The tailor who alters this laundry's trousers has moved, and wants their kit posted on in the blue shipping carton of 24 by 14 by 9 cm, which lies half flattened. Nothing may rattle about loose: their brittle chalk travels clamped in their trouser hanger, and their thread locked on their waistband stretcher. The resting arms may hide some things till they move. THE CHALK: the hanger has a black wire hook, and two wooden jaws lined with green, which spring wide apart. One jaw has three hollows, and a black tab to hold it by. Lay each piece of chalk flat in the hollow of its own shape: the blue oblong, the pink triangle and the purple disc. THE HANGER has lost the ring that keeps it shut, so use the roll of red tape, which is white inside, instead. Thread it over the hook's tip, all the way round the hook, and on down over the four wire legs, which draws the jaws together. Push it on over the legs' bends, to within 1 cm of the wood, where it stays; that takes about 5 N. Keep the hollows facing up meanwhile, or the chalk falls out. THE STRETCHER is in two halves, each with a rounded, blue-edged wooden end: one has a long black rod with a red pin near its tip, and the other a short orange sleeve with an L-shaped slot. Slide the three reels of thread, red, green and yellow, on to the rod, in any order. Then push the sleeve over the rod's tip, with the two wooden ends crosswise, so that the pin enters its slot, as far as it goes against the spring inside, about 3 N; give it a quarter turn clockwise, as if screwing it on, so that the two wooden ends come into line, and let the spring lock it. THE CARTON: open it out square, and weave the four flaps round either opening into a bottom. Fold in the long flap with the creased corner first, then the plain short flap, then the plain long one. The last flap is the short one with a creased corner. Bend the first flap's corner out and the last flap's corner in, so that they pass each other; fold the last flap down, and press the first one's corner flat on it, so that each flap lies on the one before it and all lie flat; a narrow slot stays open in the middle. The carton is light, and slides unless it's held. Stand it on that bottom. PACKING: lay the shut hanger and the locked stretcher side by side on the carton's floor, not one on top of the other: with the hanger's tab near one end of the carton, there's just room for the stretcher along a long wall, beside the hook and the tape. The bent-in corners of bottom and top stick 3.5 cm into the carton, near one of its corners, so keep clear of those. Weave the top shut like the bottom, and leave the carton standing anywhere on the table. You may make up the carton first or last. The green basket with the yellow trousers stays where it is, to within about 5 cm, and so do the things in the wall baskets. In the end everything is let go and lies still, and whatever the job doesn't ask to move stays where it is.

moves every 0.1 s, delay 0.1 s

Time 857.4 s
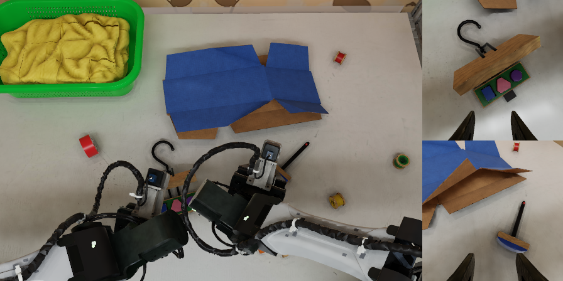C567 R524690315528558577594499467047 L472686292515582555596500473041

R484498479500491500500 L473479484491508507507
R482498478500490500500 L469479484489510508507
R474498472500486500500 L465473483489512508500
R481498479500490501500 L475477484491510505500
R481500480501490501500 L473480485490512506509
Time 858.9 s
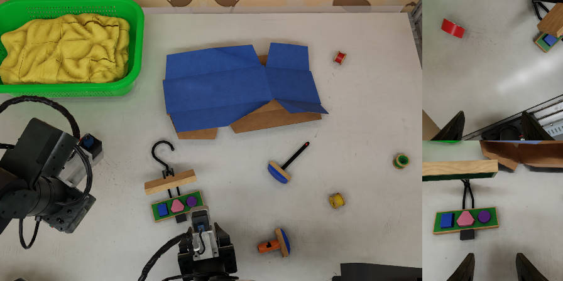C567 R491696285486557581598496520047 L436669295498598519581512442065

R471513499499490503500 L491505522488520503500
R478509499498493503500 L494507525489519502500
R485505497497495503500 L498508528491518502500
R490502497497496503500 L498511532491516502500
R492502497497497503500 L500506522494512500500
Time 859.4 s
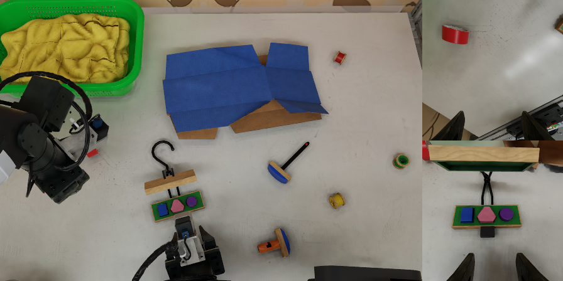C567 R486699285480556581597497526047 L431674306493600505569508428065

R493502498497497502500 L500507524495510500500
R495503498497498502500 L500507527496509501500
R495503497497498502500 L500512534494510502500
R495503497497498502500 L500510523495507501500
R495503498497498502500 L501510523495507501500
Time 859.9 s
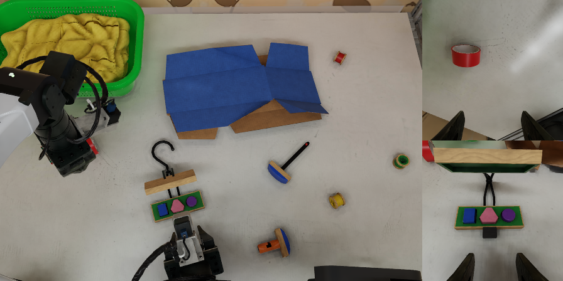C567 R485699285480555581596497526047 L430681319489599498560505420065

R495503498497498501500 L502508523496507501500
R495503497497498501500 L502510527495506501500
R496503497497498501500 L501512521495505501500
R496503498497498501500 L500511514495504501500
R496503497497498501500 L500508509497503500500
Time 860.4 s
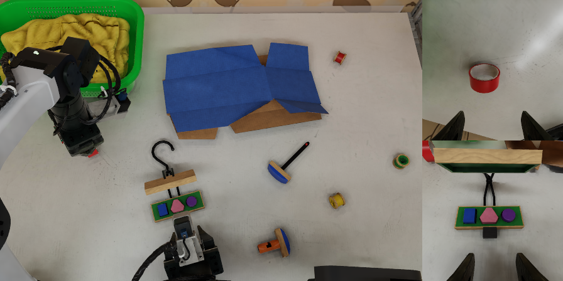C567 R485699285479555581596497526047 L430688329485599495554504416065

R495503497497498501500 L500506506497503499500
R496503498497498501500 L501505505498502499500
R496503498497498501500 L501504505498501499500
R495503497497498501500 L501504504
R496503497497498501500 L501504504498501498500
